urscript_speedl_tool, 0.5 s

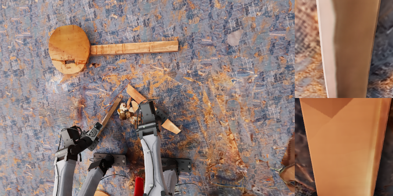R -89 785 -194, 5 100 -5, 67 0 75, 49. L -452 783 -322, -3 100 -6, 83 0 -55, 28. Camera 803, -19 98 -12, 98 19 0

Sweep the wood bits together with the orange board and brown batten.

speedl(in_tool([-0.015, 0.034, -0.023, 0.04, -0.05, -0.04]), a=5) # right
rq_move(128) # right
speedl(in_tool([-0.001, -0.046, -0.025, 0.01, -0.01, 0.04]), a=5) # left
rq_move(191) # left
